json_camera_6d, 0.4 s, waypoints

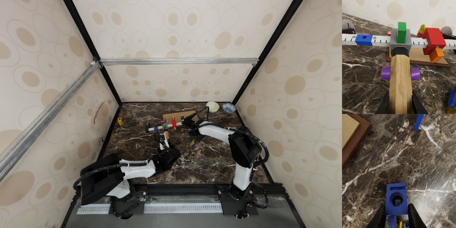R 196 164 832, 28 32 90, 70 58 -43, 29. L -25 177 732, 1 -51 86, 96 -23 -15, 28. Camera 799, 0 -63 -77
{"right": {"position": [0.196, 0.164, 0.832], "rotation": [0.658, -0.750, 0.060, 0.697, 0.577, -0.426], "gripper": 0.029}, "left": {"position": [-0.025, 0.177, 0.732], "rotation": [-0.272, -0.831, -0.485, 0.962, -0.230, -0.145], "gripper": 0.028}}

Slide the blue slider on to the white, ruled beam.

{"right": {"position": [0.198, 0.161, 0.821], "rotation": [0.655, -0.753, 0.072, 0.695, 0.562, -0.449], "gripper": 0.000}, "left": {"position": [-0.023, 0.170, 0.726], "rotation": [-0.324, -0.806, -0.495, 0.946, -0.267, -0.184], "gripper": 0.000}}
